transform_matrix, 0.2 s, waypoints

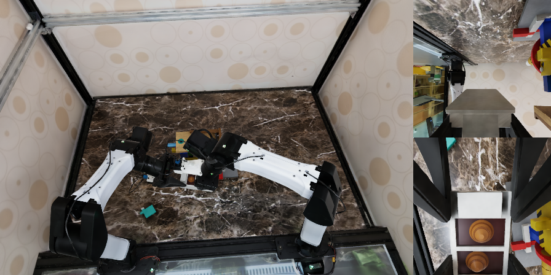R 207 41 169, 6 29 -96, 98 -19 1, 49. L 218 102 174, -16 -83 -54, 98 -19 -1, 50. Camera -113 46 927, 54 -4 -84, -7 -100 0
right matrix: 0.182 0.981 0.062 0.207 0.938 -0.192 0.287 0.041 0.294 0.006 -0.956 0.169; gripper: 0.049
left matrix: 0.094 0.982 -0.161 0.218 0.532 -0.187 -0.826 0.102 -0.841 -0.008 -0.541 0.174; gripper: 0.050

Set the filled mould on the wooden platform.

right matrix: 0.184 0.981 0.062 0.207 0.938 -0.194 0.288 0.041 0.294 0.005 -0.956 0.169; gripper: 0.063
left gripper: 0.008
